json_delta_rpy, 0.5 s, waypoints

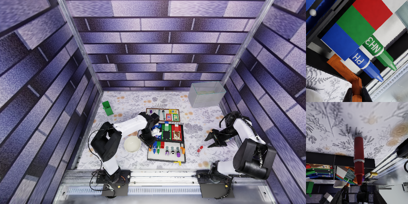R 161 -281 124, -10 56 -82, -98 -18 0, 40. L 158 86 80, -32 -16 -93, -68 -65 34, 14. Camera -143 68 886, 65 0 -76, 0 -100 0

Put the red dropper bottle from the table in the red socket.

{"right": {"position": {"x": -8.9, "y": 27.3, "z": -41.5}, "rotation": {"roll": -0.1, "pitch": 0.1, "yaw": 0.0}}, "left": {"position": {"x": -0.1, "y": 0.0, "z": 0.0}, "grip": 0.00}}
